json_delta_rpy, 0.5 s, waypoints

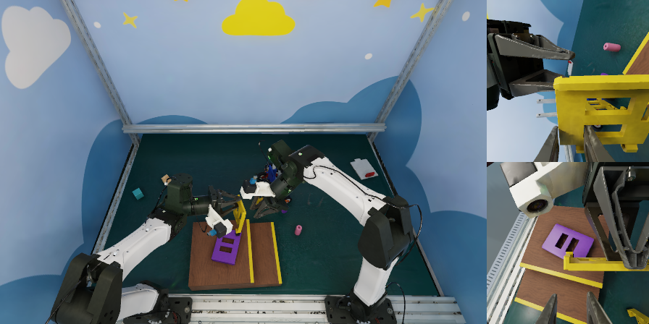R 234 6 206, -32 64 -70, 94 30 -16, 31. L 268 67 203, 24 -94 -25, -24 20 -95, 23. Camera -126 36 892, 63 1 -78, 0 -100 -1

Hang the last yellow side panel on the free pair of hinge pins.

{"right": {"position": {"x": -1.8, "y": 7.6, "z": -9.1}, "rotation": {"roll": 0.0, "pitch": 0.7, "yaw": -0.1}, "grip": 0.35}, "left": {"position": {"x": 0.1, "y": 0.0, "z": -0.2}, "grip": 0.00}}
